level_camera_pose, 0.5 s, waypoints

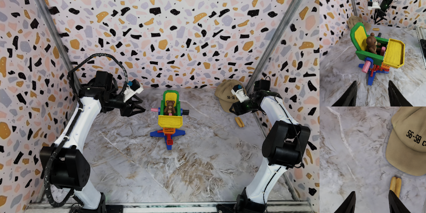R 431 724 615, -22 84 49, 91 0 42, 48. L -66 573 496, 84 48 23, 28 -3 -96, 47. Camera 867, 2 76 65, 100 -3 0
R608681404478584549591500542048 L483643374584548523528497404047

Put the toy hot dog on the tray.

R622694405489587548597499525049 L483643374584548524528497404048
